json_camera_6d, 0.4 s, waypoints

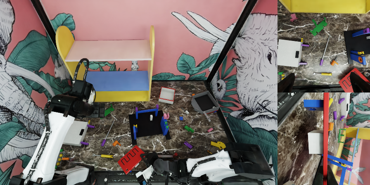R 22 345 746, -70 -8 71, -36 -82 -45, 5. L -223 98 687, 3 25 97, 100 -3 -2, 93. Camera 878, 0 -64 -77
{"right": {"position": [0.022, 0.345, 0.746], "rotation": [-0.615, 0.568, -0.547, -0.357, -0.819, -0.450], "gripper": 0.005}, "left": {"position": [-0.223, 0.098, 0.687], "rotation": [-0.021, -0.968, 0.249, 0.999, -0.028, -0.025], "gripper": 0.093}}

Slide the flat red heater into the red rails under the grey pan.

{"right": {"position": [0.032, 0.270, 0.683], "rotation": [-0.683, 0.164, -0.711, 0.059, -0.959, -0.278], "gripper": 0.000}, "left": {"position": [-0.223, 0.098, 0.686], "rotation": [-0.021, -0.968, 0.251, 0.999, -0.028, -0.024], "gripper": 0.093}}
